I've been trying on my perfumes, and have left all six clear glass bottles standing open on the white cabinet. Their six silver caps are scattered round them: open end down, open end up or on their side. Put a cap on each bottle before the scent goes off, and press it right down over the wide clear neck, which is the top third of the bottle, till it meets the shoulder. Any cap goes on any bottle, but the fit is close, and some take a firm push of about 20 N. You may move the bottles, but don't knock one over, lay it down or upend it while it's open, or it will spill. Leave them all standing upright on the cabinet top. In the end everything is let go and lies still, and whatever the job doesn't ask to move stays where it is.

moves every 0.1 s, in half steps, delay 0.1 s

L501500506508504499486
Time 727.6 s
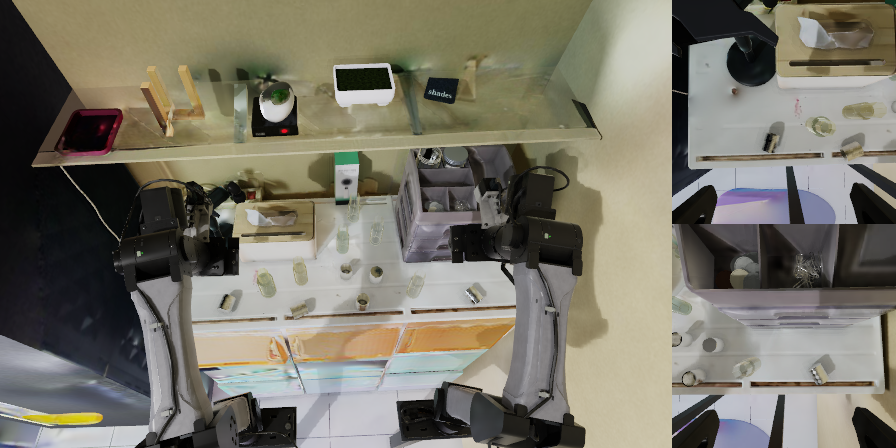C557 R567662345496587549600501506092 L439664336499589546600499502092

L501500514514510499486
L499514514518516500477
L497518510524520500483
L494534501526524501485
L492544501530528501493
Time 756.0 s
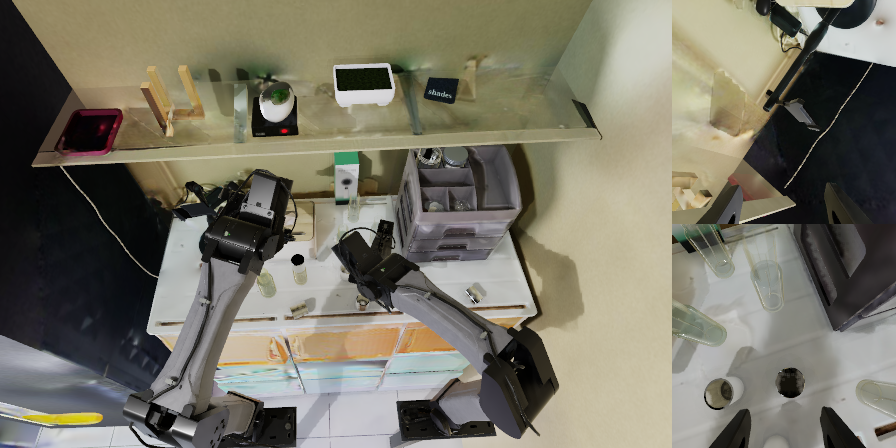C557 R522702352514579559596502474049 L442648353439549563466556424057

R497536506506510499500
R499526506506508497500 L502502504
R505522507505506494500 L502504502
R510520505505506492500 L502504502
R514522503503504492500 L502504502
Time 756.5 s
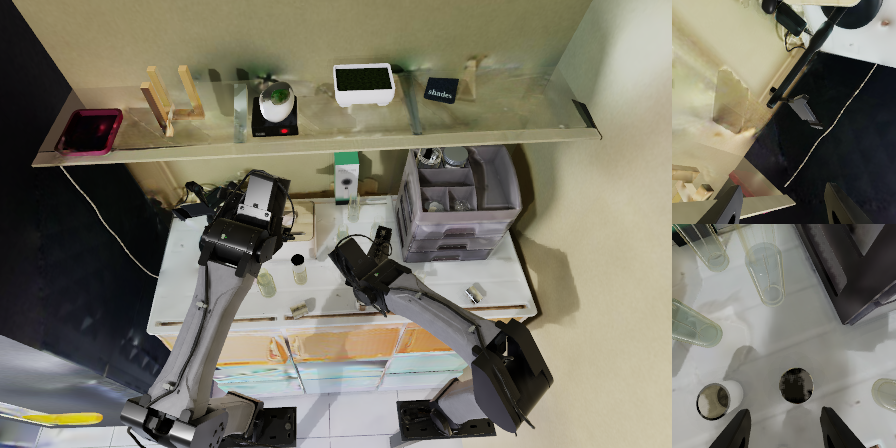C557 R521707352515579560596504472049 L442647354440549563467557425057

R516524504503504490500 L502504502
R518522504501504490500 L502504502
R518522504501504488500 L502504502
R516516504501504490500
R516514504501504490500
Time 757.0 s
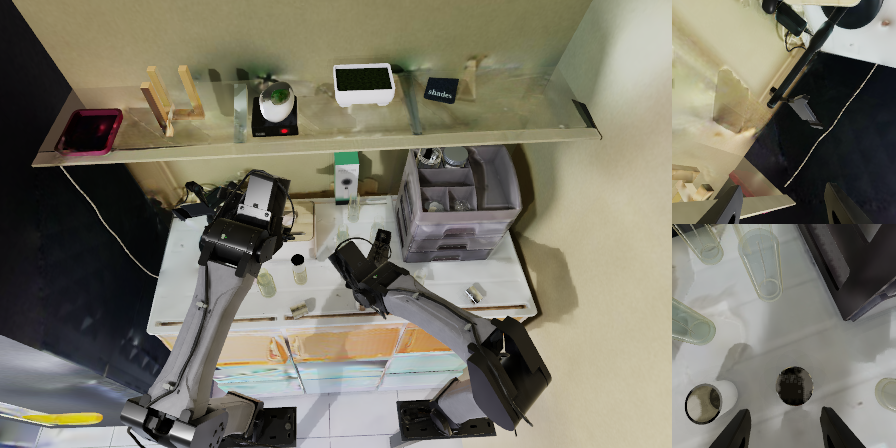C557 R521710352515579559596502472049 L442647354440549563467557425057

R516510504503504490500 L502504502
R516508504503504490500
R516508504503504490500
R516508504503504490500
R516508504503504490500
R516508504503504490500
R516508504503504490500
R516508504503504490500
R512508503501504492500
R508504503
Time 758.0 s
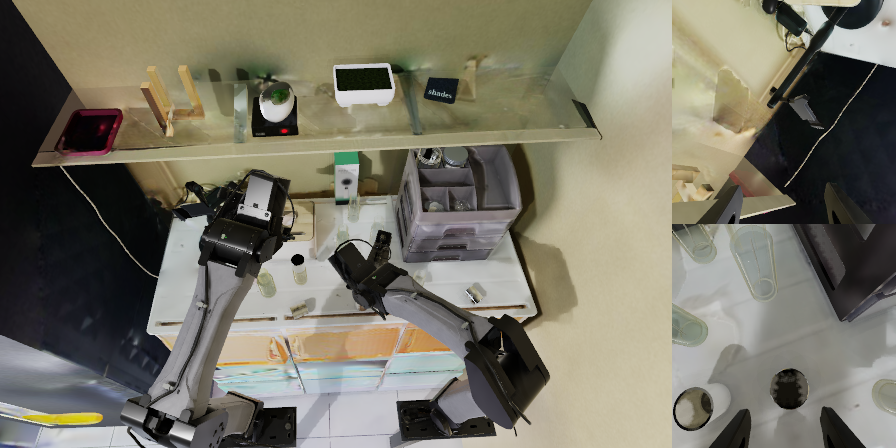C557 R523711352518579559596500471049 L442647354440549563467557425057

R504500502
hold
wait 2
R493506505499498506500
R483516508499496510500
R484530517499496510500
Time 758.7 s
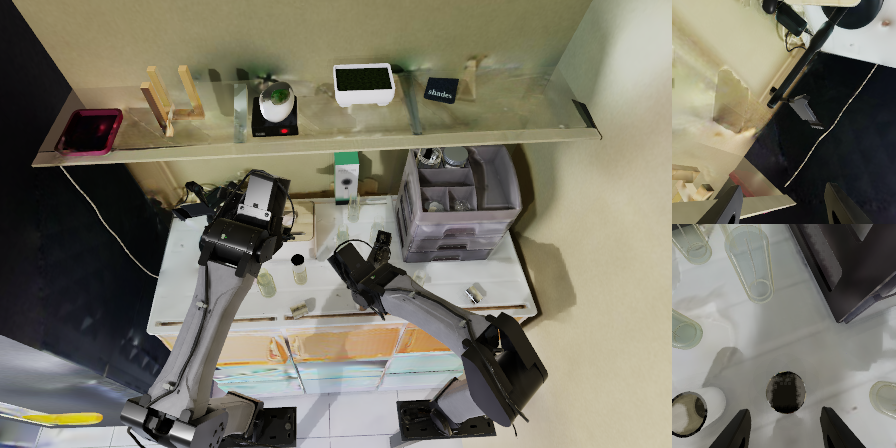C557 R523711353519578560595500470049 L442647354440549563467557425057

R488544519499494508500
R492536515497494508500
R493530513497494506500
R491524513499494506500
R493526509497494506500
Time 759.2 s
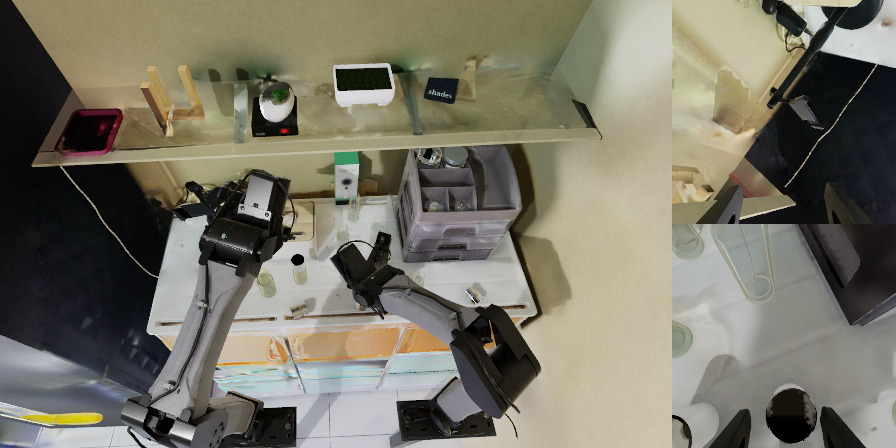C557 R523717356518578560595501470049 L442648354440549563467557425057

R498528504496496504500
R498524504496496504500
R494518501496496504500
R494516499496496504492
R496514500496496504492
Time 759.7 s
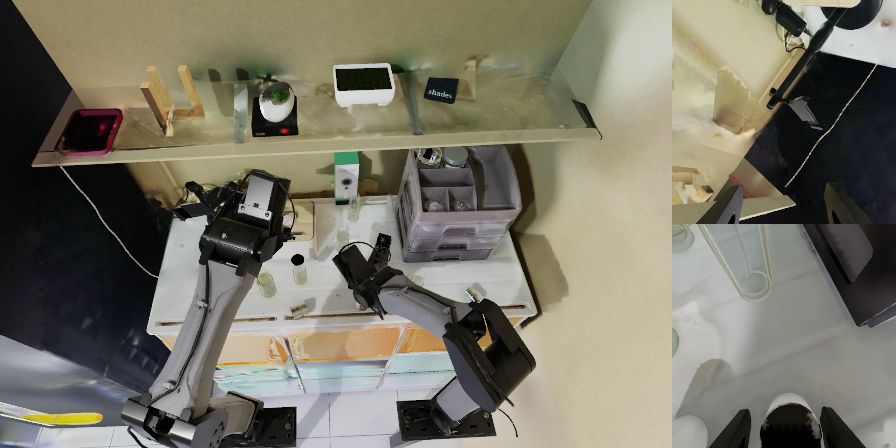C557 R524721357518578559595500470045 L442648354440549563466556424057

R496512498496496504494
R496510498494496501500
R494510497496496502500
R494508497496496502500
R500502500498496500493
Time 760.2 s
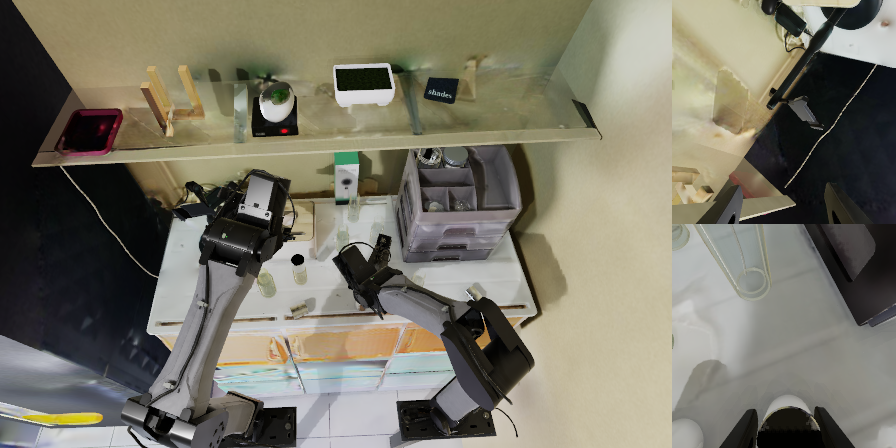C557 R524722357519579559595500469040 L442648354440549563466556424057

R506498503500498496493
R504500502500498496463
R504500502500500498467
R504500502500500498470
R504500502500498498470
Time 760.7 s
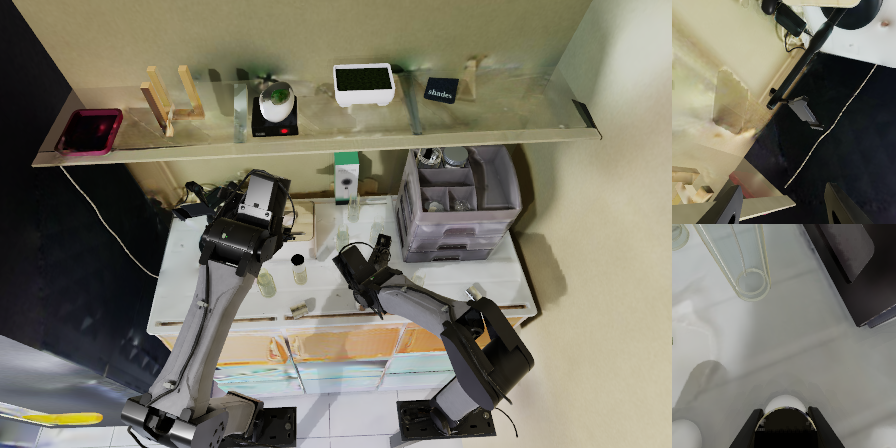C557 R524722357520578559595499470031 L442648354440549563466556424057

R502500502500498498470
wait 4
R495482491498498502490
R488462481495498506490
R490450477492492501490
R492436477490488497490
R492426483489480493490
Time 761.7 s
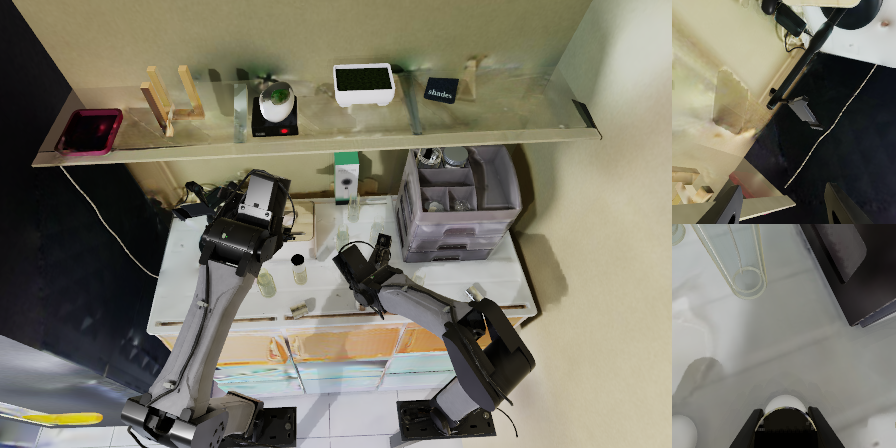C557 R525719356521579558596496471031 L442648354440549563466556424057

R493426485485474488490
R493438489480466482490
R491448491474460475490
R489454493472456473490
R490462495473454469490
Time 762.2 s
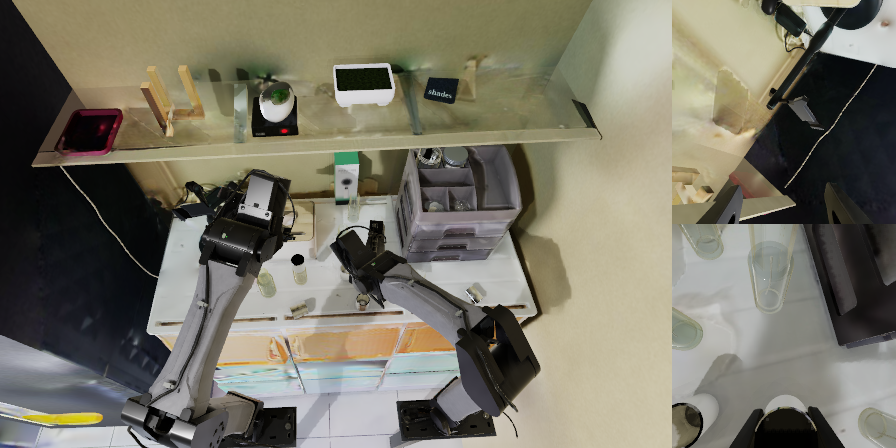C557 R523707358520580556598484489031 L442648354440549563466556424057

R494470495471454469490
R496470496473454469490
R494462497475454471490
R494458497477454472490
R492458497479452472490
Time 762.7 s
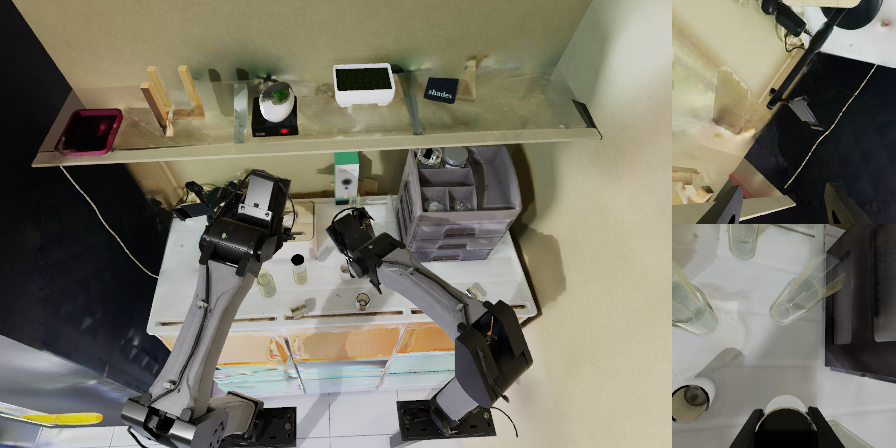C557 R522702360521582554594467514031 L442648354440549563466556424057

R494462497479452472490
R500460502483454468490
R505456509487456465490
R503456508489456465490
R501456510491456465490
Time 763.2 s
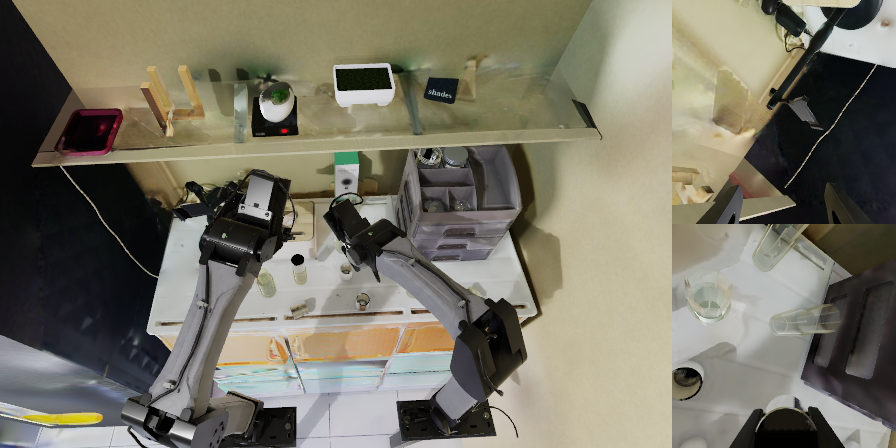C557 R521693363521581555577451542031 L442648354440549563466556424057

R497460514491456467490
R494462516491454467490
R477464528494452475490
R460464540500448484490
R457470550497448488490
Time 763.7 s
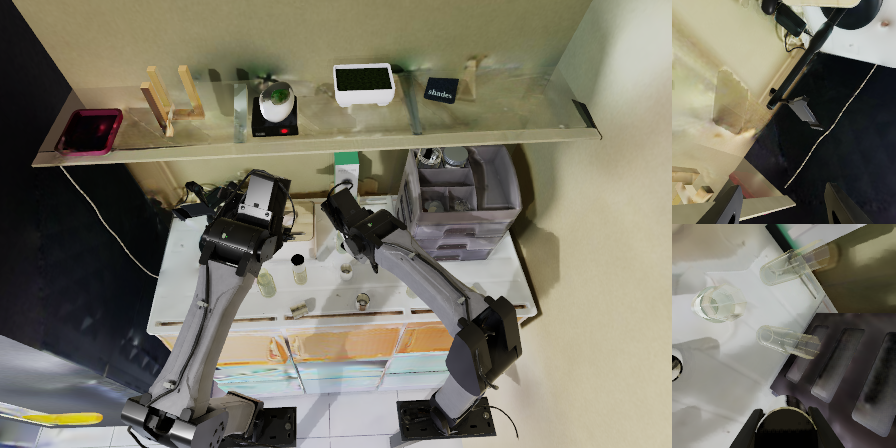C557 R519688368521578559552440561031 L442648354440549563466556424057

R454474558497448490490
R460484562497456494490
R468492561498464498490
R474492544498474504490
R481498530499484508490
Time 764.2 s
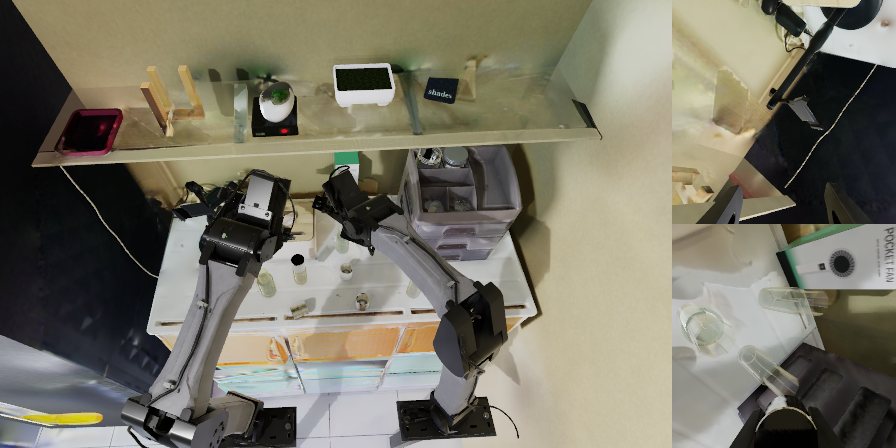C557 R517689378516579559531439573031 L442648354440549563466556424057

R486498523501490512490
R488500519503494514490
R488504515501496514490
R491508509501498512490
R493510505499498512490
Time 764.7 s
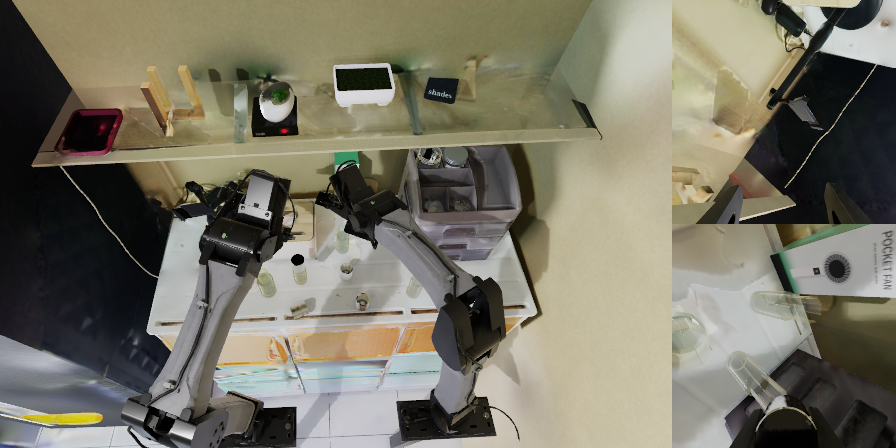C557 R518689381514579560531439573031 L442648354440549563466556424057

R498512504499500512490
R496506504501500514490
R496502502501500512490
R494500499501500512490
R490494499501498512490
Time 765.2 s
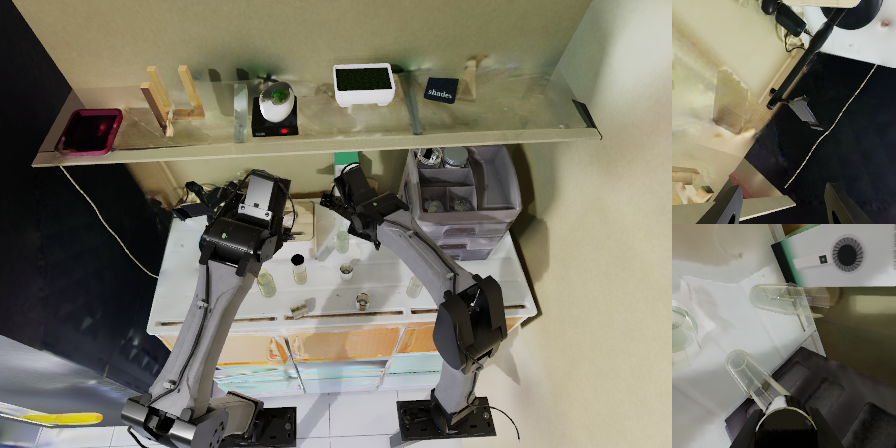C557 R520692382515579559533440573031 L442648354440549563466556424057

R488492499501498512490
R486488499503498512490
R486488499503498512490
R486488499503498512490
R486488497501498512490
R486488497501498512490
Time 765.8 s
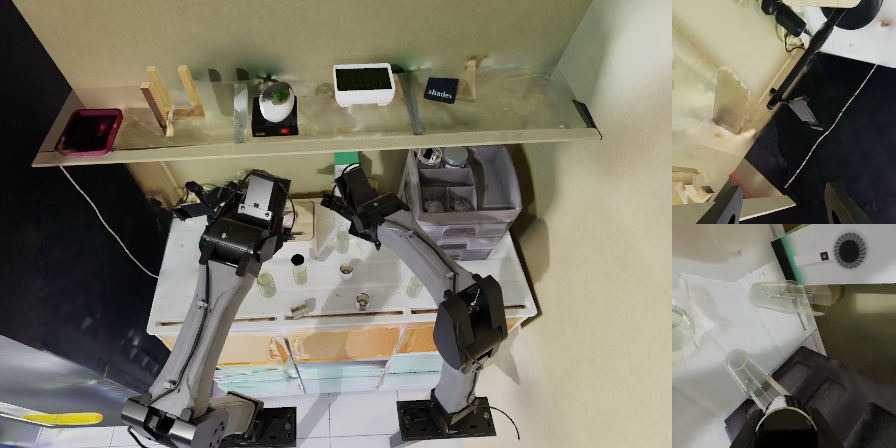C557 R521693382515580559533440573031 L442648354440549563466556424057

R488488497501498512490
R488488499503498510490
R490488499503500510490
R490486499503500510490
R490486497503500510490
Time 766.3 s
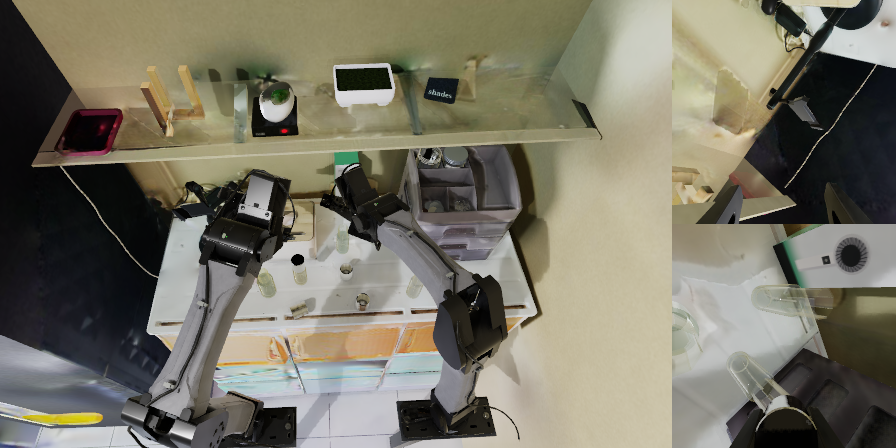C557 R520693382514580559533440573031 L442648354440549563466556424057

R490486497503500510490
R490486497503500510490
R490486497501500510490
R492486497501500510490
R492486497503500508490
R494486497503500508490
R494486497503500508490
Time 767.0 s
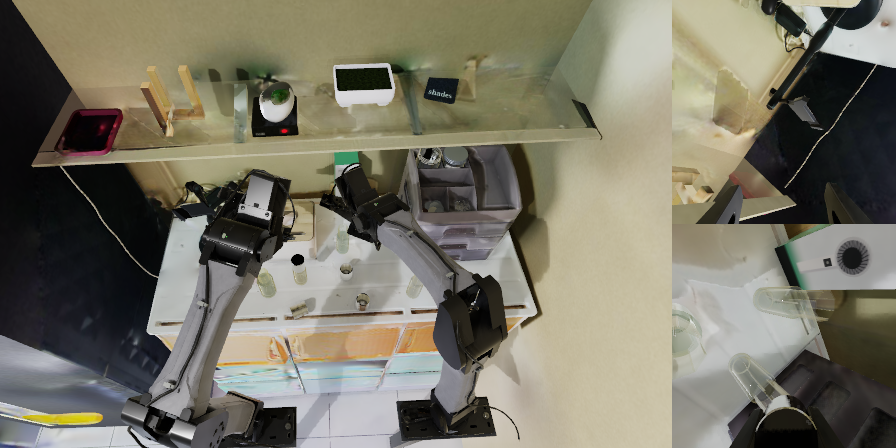C557 R520693382513580559534441573031 L442648354440549563466556424057

R494488499503500508490
R494488501505498509490
R494488501507500511490
R496488502507500511490
R498484502509500513490
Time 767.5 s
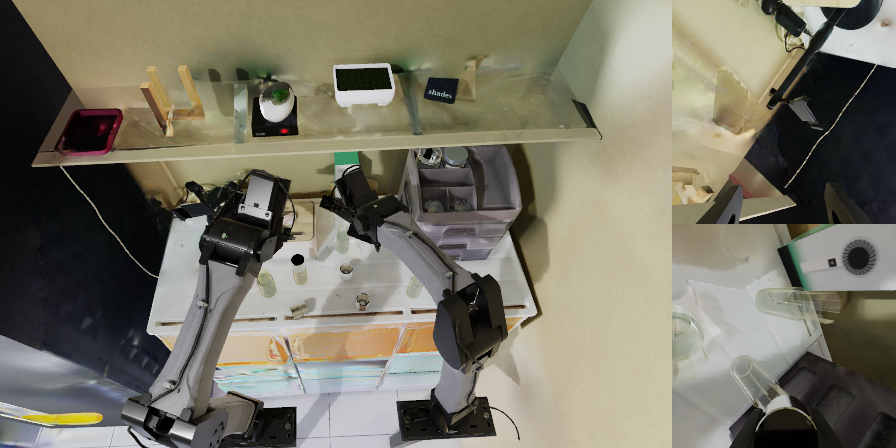C557 R520696382512580558534441574031 L442648354440549563466556424057

R500480502509500513490
R502478502509500513490
R502478502509500513490
R504480502507502513490
R506480503507502513490
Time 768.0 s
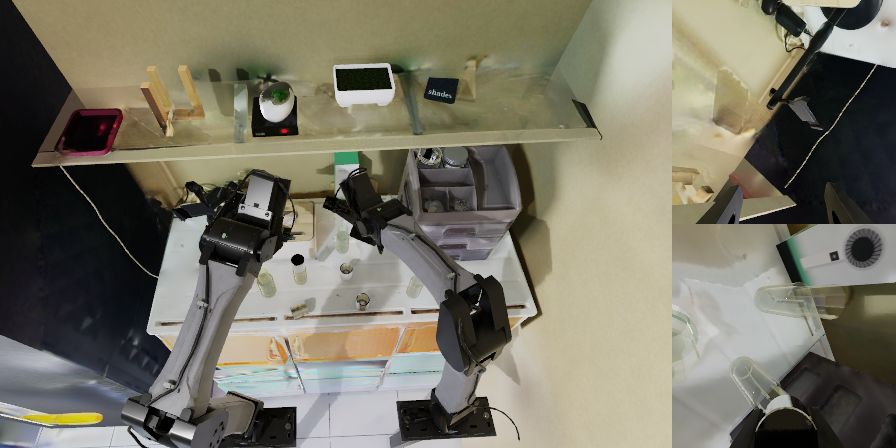C557 R521697382511580559536441572031 L442648354440549563466556424057

R504482502506510517490
R504484500506516523490
R502484500507526531490
R502486498506536537490
R502486496506542541490
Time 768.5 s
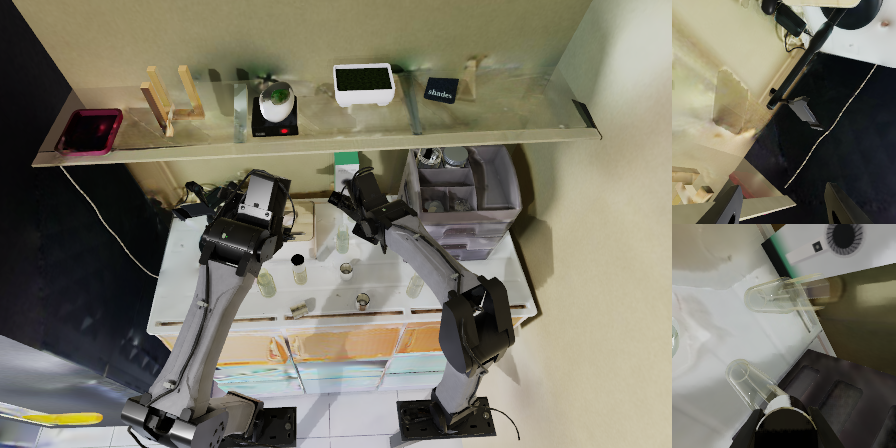C557 R523696383510579561549443566031 L442648354440549563466556424057

R502488496506544543490
R502488496506544545490
R503490494506544545490
R503492494504544543490
R503492494504544543490
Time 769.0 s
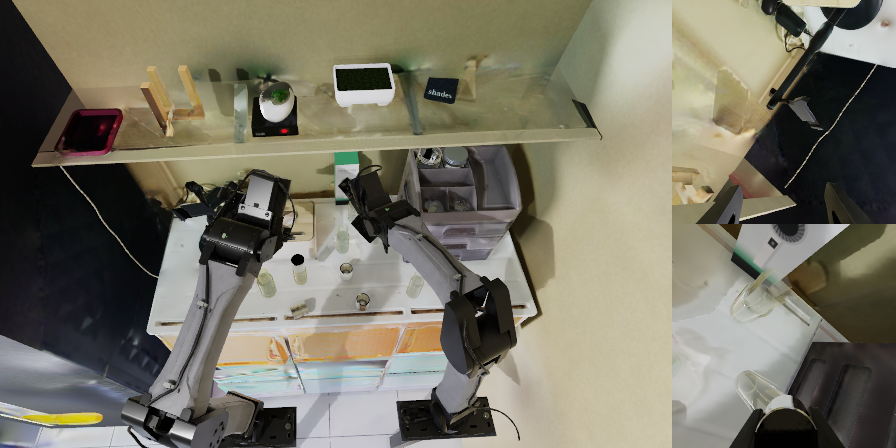C557 R524696384509579561576455547031 L442648354440549563466556424057

R503492494504544543490
R503494492504546543490
R503494492504546543490
R503494492502544542490
R505496492502544542490
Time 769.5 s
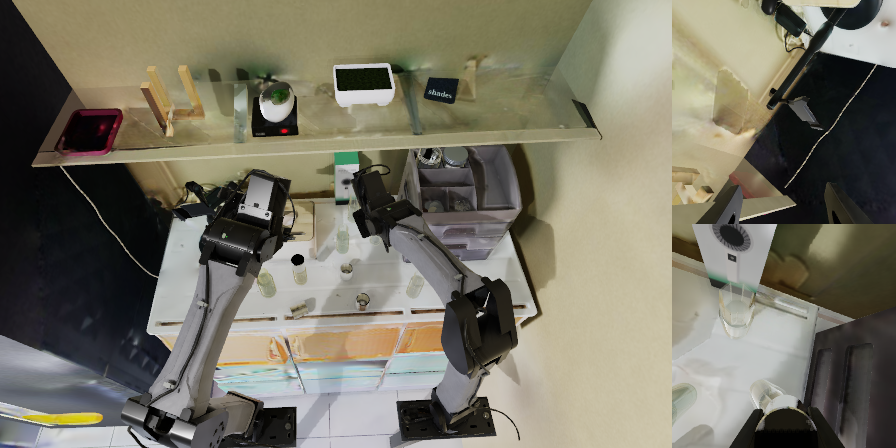C557 R525695385509578562593472522031 L442648354440549563466556424057

R505496492502544542490
R505496492502544542490
R505496492502544542490
R505494492504542541490
R505492494504542539490
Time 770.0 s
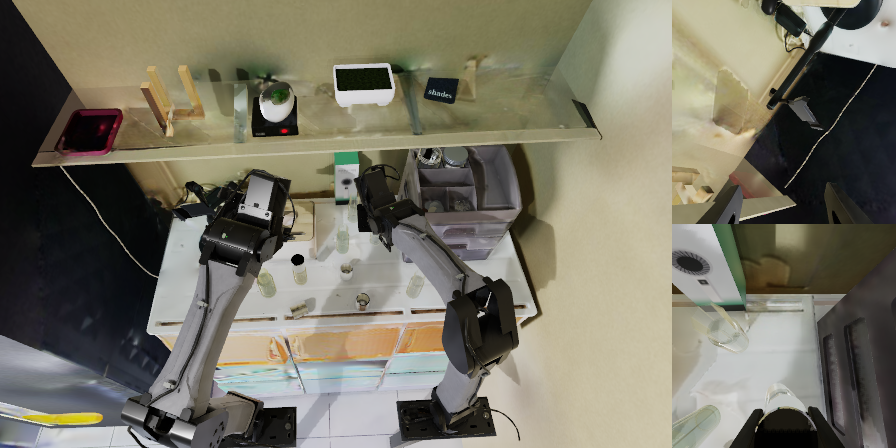C557 R526696385508579561600491499031 L442648354440549563466556424057

R502492496505530529490
R498488498506520523490
R496494498503510514490
R492496497503504510490
R492498497501500508490
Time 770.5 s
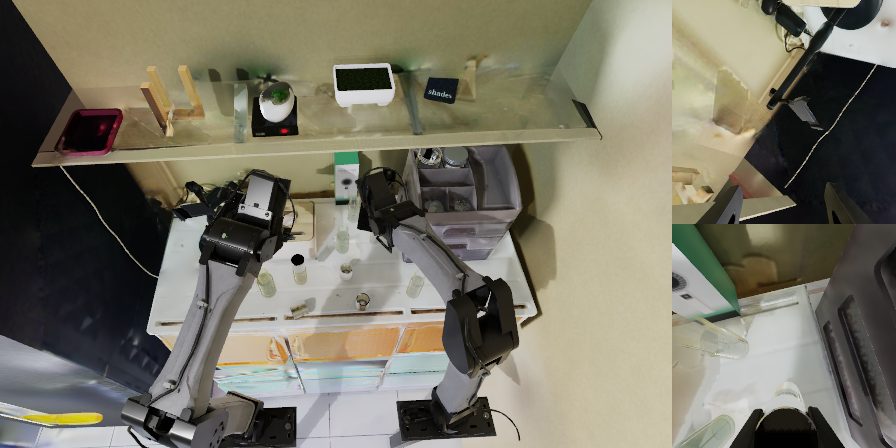C557 R526697385507579560599503484031 L442648354440549563466556424057

R492500495501500506490
R493502493
R495502491
R495502491498498504490
R501504492496500502490
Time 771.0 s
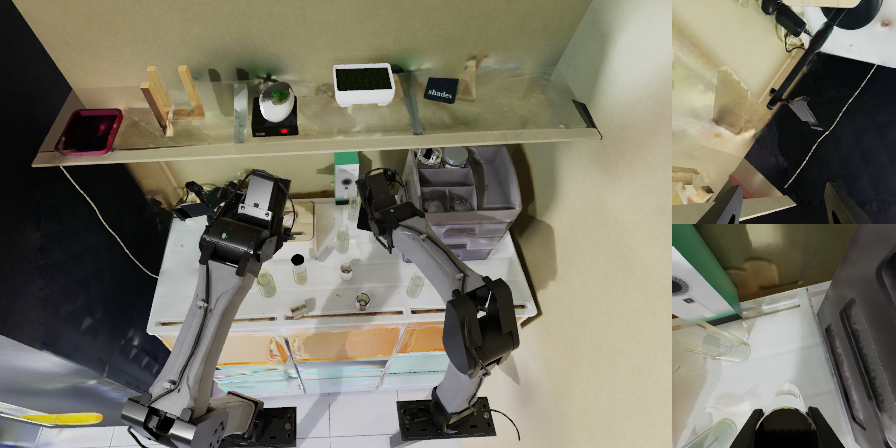C557 R526697385507579561599504484031 L442648354440549563466556424057

R505504492496500500490
R505504492
R503504492
R503504492
R503504492
R503504492
R503504492
R501504492
R501504492
R501504492
R501504492
R501504492
R501502492
R499502494
R499500494
R499500494
R499500494
R496512496497496494490
R494522499495492485490
R492524501496490483490
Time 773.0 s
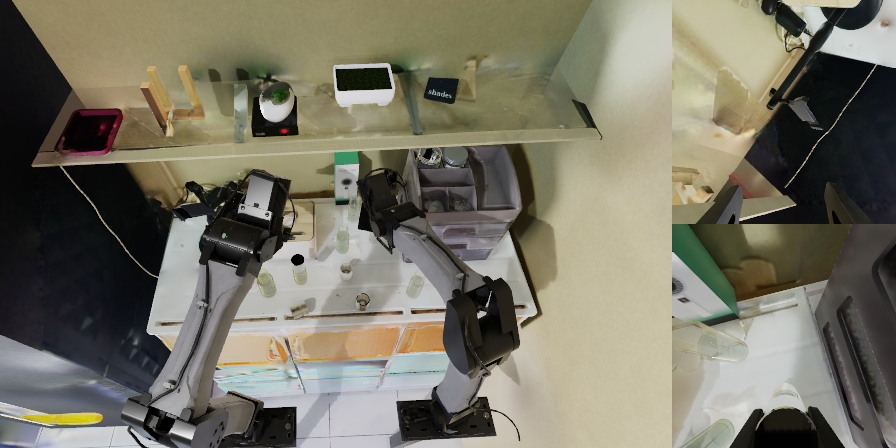C557 R527698385507579561599503483031 L442648354440549563466556424057

R490524503498488482490
R490530503498490484490
R489534505497492486490
R489534507499496490490
R489536507501500494490
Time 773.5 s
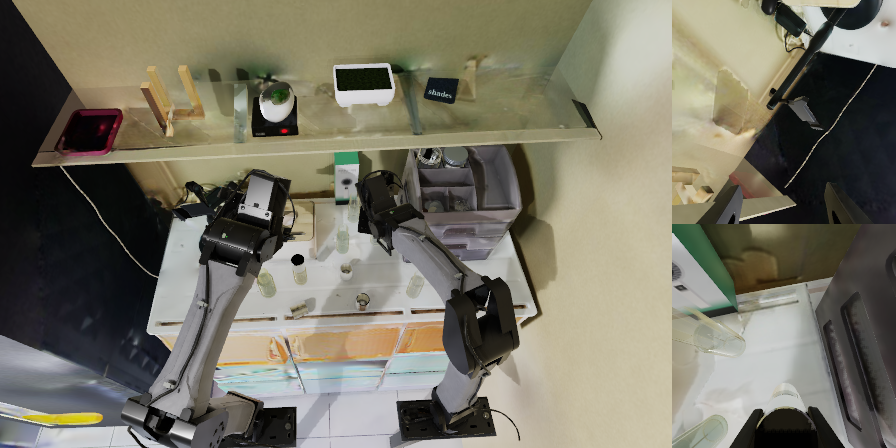C557 R526699385508579560599500487031 L442648354440549563466556424057

R491538505499500494490
R491534505499500494490
R494542495491498493490
R500552482481496490490
R503574470473496487490
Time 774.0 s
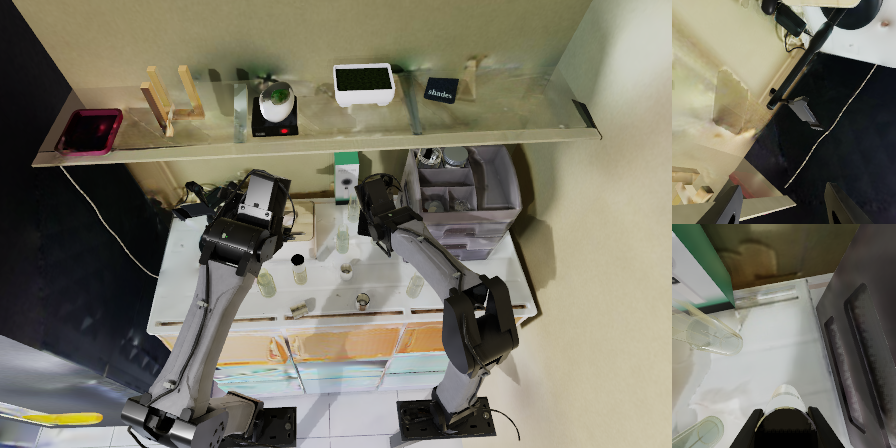C557 R526702384509580560599499487031 L442648354440549563466556424057

R506596460465496487490
R506594460465496487490
R501570474475496490490
R497546486485496492490
R496526496492498495490
R496508504502498500490
R496510502
R494512501
R492512501
R492512501
R492512501
R492512501
R494512501
R496510500
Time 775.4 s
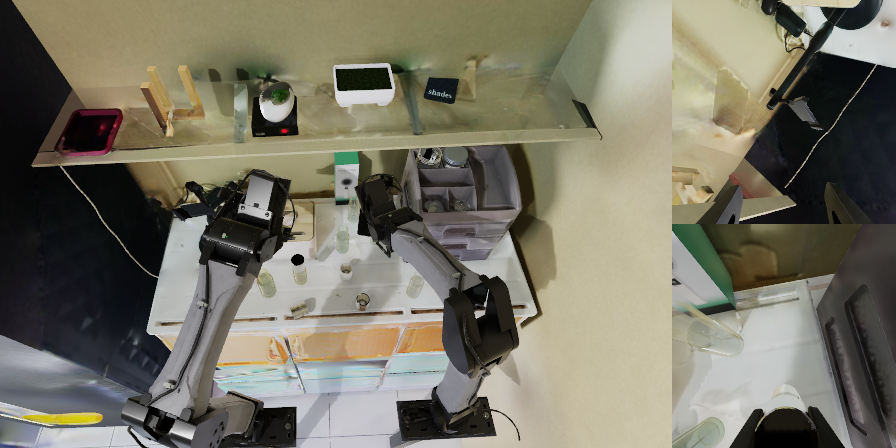C557 R526702385508579561599499487031 L442648354440549563466556424057

R498510500
R498510498
R498510498
R498510498
R498510498
R498510498
R498510498
R498510498
R498510498
R498500504502500498490
R495490508506502499490
R501516490492500495490
R507542475480498494490
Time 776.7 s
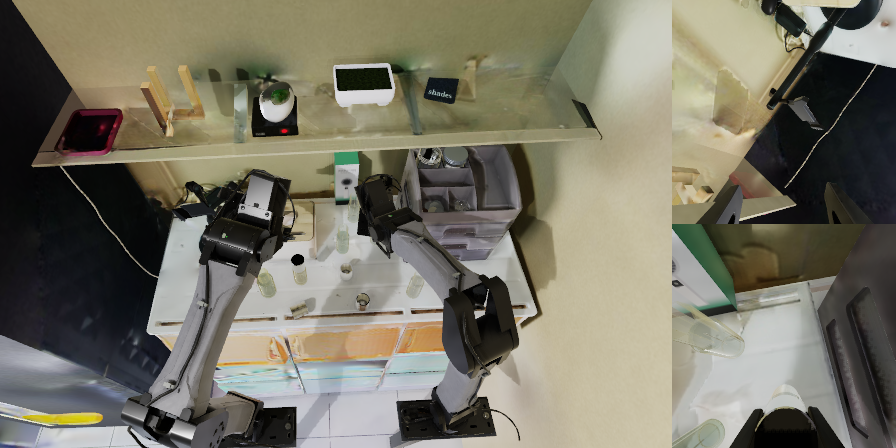C557 R526702385508579561599499488031 L442648354440549563466556424057

R509554467475498491490
R513578449463496488490
R518602435453496485490
R521602434453496485490
R521600434453496485490
R521600434455496486490
R519598433455496486490
R519598433455496486490
R521598434455496486490
R521598434453496485490
R521598434455496486490
R521598434455496486490
R526620414441496482490
R526620414441496482490
R526620414443496482490
R526614416443496482490
R532634397434496479490
